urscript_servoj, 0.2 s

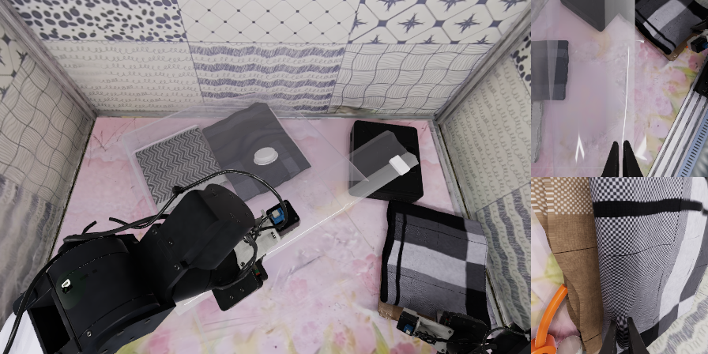R joints -44 30 17 -45 -15 -114, 153 -389 61, 53 -17 -83, 80 -23 55, 9. L joints -50 91 108 -74 4 9, 235 12 320, 28 -48 -83, -86 -50 0, 3. Camera 145 0 766, 44 0 -90, 1 -100 0
servoj([-0.7724, 0.5304, 0.3030, -0.7905, -0.2656, -1.9877]) # right
rq_move(231) # right
servoj([-0.8729, 1.5811, 1.8866, -1.2871, 0.0687, 0.1543]) # left
rq_move(245) # left

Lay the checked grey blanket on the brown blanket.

servoj([-0.7735, 0.5403, 0.3050, -0.7939, -0.2697, -1.9914]) # right
rq_move(255) # right
rq_move(255) # left
